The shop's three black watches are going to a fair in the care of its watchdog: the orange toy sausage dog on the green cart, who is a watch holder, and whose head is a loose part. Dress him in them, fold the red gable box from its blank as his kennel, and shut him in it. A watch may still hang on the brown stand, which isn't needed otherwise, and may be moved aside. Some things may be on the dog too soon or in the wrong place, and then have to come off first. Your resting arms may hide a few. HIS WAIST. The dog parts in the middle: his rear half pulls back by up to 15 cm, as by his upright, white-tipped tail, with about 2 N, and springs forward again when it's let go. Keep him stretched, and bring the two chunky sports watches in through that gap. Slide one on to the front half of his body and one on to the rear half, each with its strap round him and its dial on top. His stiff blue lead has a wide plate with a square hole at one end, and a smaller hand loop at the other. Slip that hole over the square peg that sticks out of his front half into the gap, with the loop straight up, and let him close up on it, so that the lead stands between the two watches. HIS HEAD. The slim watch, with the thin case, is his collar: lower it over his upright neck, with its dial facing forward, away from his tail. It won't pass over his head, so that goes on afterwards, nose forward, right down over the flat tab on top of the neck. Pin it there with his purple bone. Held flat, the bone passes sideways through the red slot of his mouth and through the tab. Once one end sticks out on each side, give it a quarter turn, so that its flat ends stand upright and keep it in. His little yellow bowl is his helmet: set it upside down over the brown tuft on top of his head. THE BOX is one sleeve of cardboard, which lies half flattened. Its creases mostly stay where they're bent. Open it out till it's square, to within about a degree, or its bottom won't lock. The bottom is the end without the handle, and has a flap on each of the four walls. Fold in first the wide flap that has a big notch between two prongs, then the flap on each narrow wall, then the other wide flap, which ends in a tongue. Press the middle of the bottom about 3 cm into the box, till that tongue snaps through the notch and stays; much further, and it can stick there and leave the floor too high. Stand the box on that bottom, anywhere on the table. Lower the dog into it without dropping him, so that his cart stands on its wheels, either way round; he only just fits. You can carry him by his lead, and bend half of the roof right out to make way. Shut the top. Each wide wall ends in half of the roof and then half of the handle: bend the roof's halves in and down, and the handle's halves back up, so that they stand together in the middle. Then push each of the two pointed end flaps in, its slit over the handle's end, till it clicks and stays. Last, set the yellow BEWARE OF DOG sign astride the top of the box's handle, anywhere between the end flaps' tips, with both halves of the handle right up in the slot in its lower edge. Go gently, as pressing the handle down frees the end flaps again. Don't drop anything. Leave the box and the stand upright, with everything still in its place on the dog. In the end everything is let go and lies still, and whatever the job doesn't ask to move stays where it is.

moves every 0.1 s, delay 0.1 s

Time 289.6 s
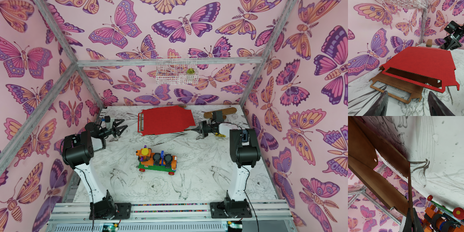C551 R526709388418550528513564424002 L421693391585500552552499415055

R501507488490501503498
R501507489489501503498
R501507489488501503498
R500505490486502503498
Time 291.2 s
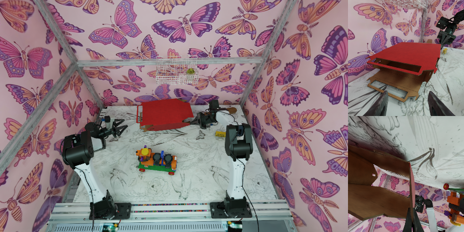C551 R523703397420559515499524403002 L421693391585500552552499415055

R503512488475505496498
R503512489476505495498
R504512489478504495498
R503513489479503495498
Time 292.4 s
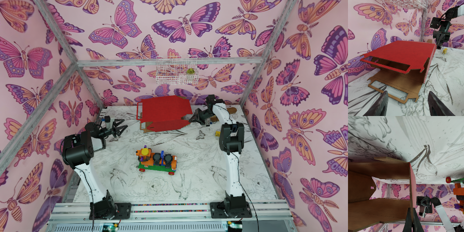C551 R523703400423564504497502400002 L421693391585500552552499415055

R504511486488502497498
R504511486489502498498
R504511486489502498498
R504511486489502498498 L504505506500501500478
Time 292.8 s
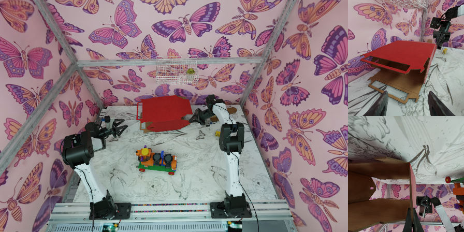C551 R523703400423564504497502400002 L421693391585500552552499415055

R504511486489502498498 L508511512499502500478
R504511486489502498498 L513518522499504499488
R503511487489502498498 L518523527499505499500
R503509489491502498498 L518522526499505499500
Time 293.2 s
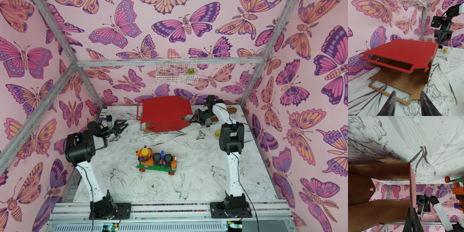C551 R523704399424565501496497400002 L424699397587500548548497413034

R502506493494501498498 L518520525500504499500
R502505495496501499498 L518518527500503499500
R502504496497501499498 L516515524501502500500
R502504496497500499498 L525510518
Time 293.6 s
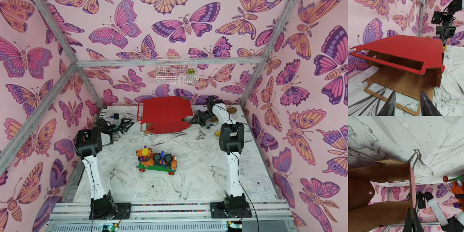C551 R523705398424565500495494400002 L430706405590500544544496410034

R502504497 L532505512500501500500
R502503497 L539501510
R502503498 L543500510
R502503498 L540499509
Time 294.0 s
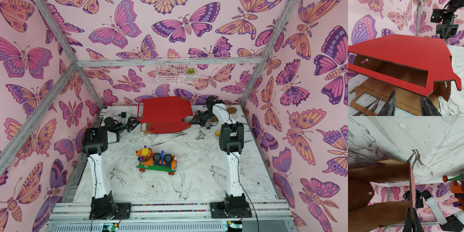C551 R523705397424565500495494400002 L443707407591500541541496409034

R502503498 L536497510500497500500
R502503498 L516486508500496500500
R502503498 L498474507501496500500
R502503499 L492462505502497500500
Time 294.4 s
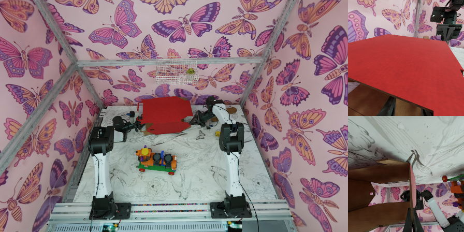C551 R523705397424565499495493400002 L452708408591501541541493409034

R502503499 L495450503503498500500
R502503499 L500443504504498501500
R502503499 L506444504504498501500
R501503499 L515452504503499500500
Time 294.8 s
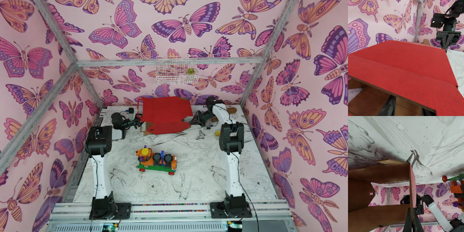C551 R523705397424565499495493400002 L451697409591501542542493410034

R501503499 L522458505503499500500
R502503500 L508465503504499500500
R502503500 L490468500505499500500
R501503500 L478482490505504503500
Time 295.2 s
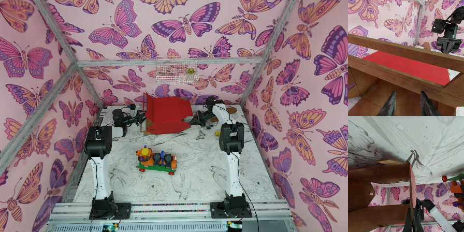C551 R523705397424565499495493400002 L455693410590502543543491410034

R501503500 L475496481505509506500
R501503500 L481497482505509506500
R501503500 L493507476505513507500
R501503500 L503512472505517508500
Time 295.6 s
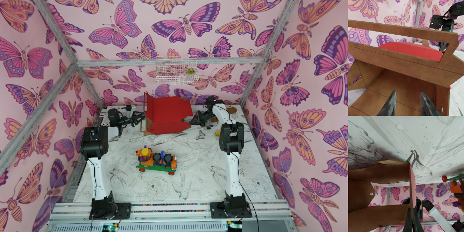C551 R523705397424565499495493400002 L448697408592506538539493408034

R501503500 L505514471505518508500
R501502500 L505511473505517508500
L504509474504515506500
L504510474502513504500
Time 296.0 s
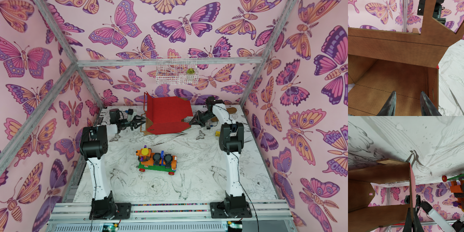C551 R523706397424565499495492400002 L449702402596515525525500403034

L503513475500511503500
L503516477498510501500
L502514480497508500500
L502510482497506499500
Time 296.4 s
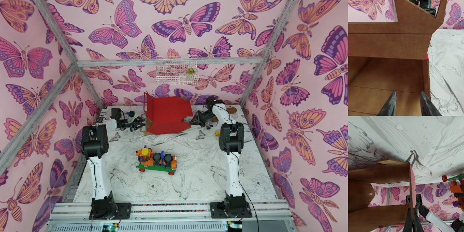C551 R523706397424565499495492400002 L449706399597520517517503401034

L502506483498505498500
L502504487499505499500
L502504489499505499500
L502504490498505499500
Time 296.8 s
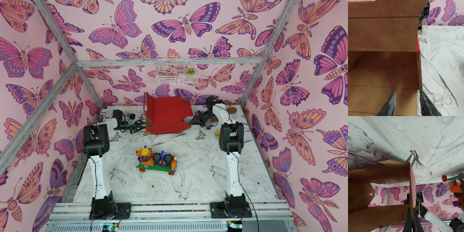C551 R523706397424565499495492400002 L450708396597521513513504401034

L501503490498503498500
L501501491497502498500
L501500492497501498500
L501499493497501498500
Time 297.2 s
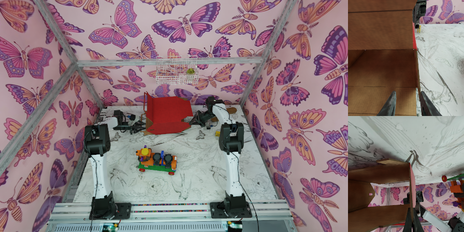C551 R523706397424565499495492400002 L450709395597522511511504401034

L501499494497501498500
L501499495497501498500
L501499496498501498500
L501499496498501498500
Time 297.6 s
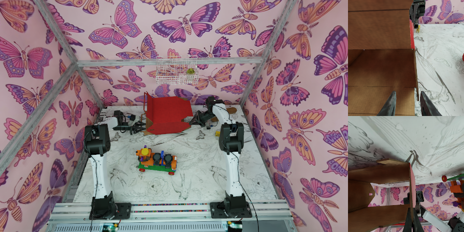C551 R523706397424565499495492400002 L450709394597522511510504401034

L501499496498500498500
L501499497497500498500
L501499497497500498500
L501499496497500498500
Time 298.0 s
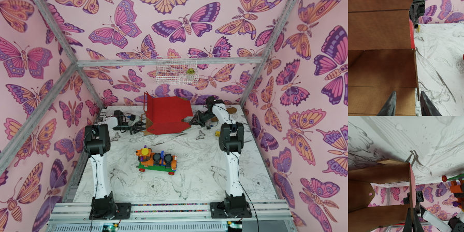C551 R523706397424565499495492400002 L450709395597522511510505401034

L500499496497500498500
L500499496497500498500
L501499495497500498500
L501499495497501498500
L501499495497501498500
L501499495496500498500
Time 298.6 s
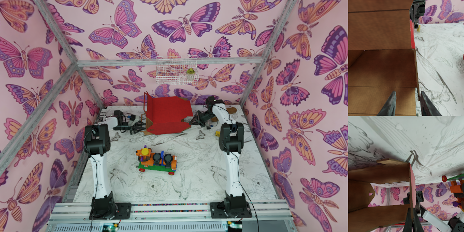C551 R523706397424565499495492400002 L450709394597522511510505401034

L501499496497500498500
L501499496497500498500
L501499496497500498500
L501499495496500498500
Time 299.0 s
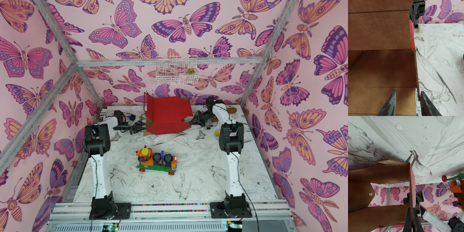C551 R523706397424565499495492400002 L450709395597522511510505401034

L501499495496500498500
L500499495496500498500
L501499495497500498500
L503503492493501497500
L506506489489502496500
L512509488486502496500
L518509489487502495500
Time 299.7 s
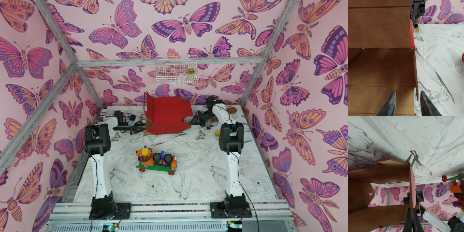C551 R523706397424565499495492400002 L450711394597522510510500400034

L525506492490502496500
L530504494493502496500
L522498498496501496500
L518493501499500497500
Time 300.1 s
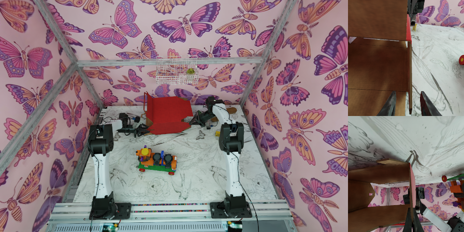C551 R523706397424565499495492400002 L458717391598521505507490401034

L515488504501499497500
L512486503
L512483504502499498500
L512479504504500498500
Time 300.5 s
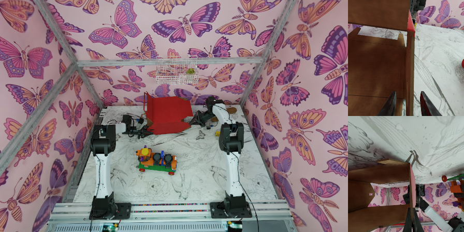C551 R523706397424565499495492400002 L462720391598520506508487401034

L512479503504500498500
L509481502503500499500
L507482502503500499500
L508483501
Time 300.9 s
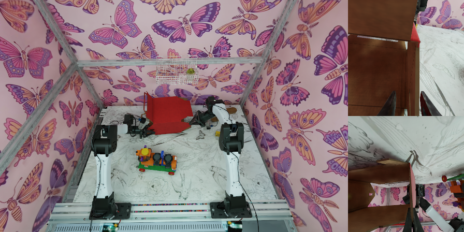C551 R523706397424565499495492400002 L465719392598520506509488401034

L509483500
L508483499
L505482500503501499500
L502482500503500499500
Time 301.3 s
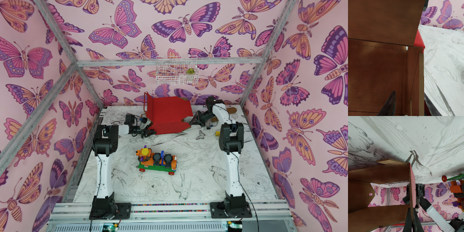C551 R523706397424565499495492400002 L467720392598520506509488401034

L502482499503500499500
L502482499503501499500
L502481499503501499500
L502481499503501499500
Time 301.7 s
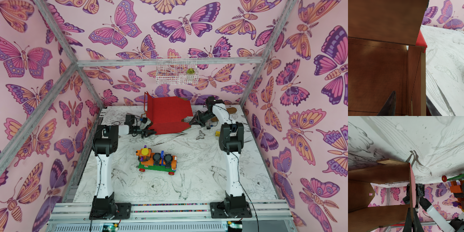C551 R523706397424565499495492400002 L467720392598520506509487401034

L502481499503501499500
L502481499503501499500
L502481499503501499500
L502481499503501499500
L502481499503501499500
L502481499503501499500
L502483499503501499500
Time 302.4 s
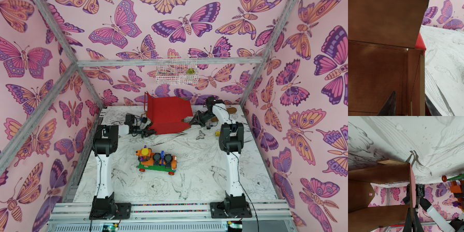C551 R523706397424565499495492400002 L467718393598520507509488401034

L502487499
L502494498
L502500497
L501501497
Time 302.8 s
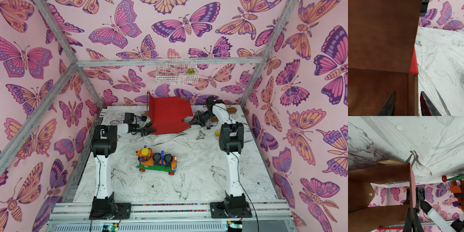C551 R523706397424565499495492400002 L467715393598520507509491401034

L501501497
L501501497
L501501497
L502501497
L501501497
L501501497
L501501497
L501501497
L501501497
L501501497
L501501498499501499466
L501500498500501499466
L501500499500501499486
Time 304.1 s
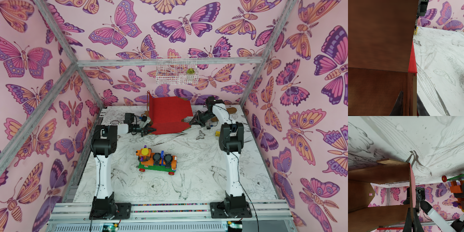C551 R524706397424565499495492400002 L467715392598520506508491401002

hold
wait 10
R500500499500500500522
R500500499500500500522
R499497500500500502516
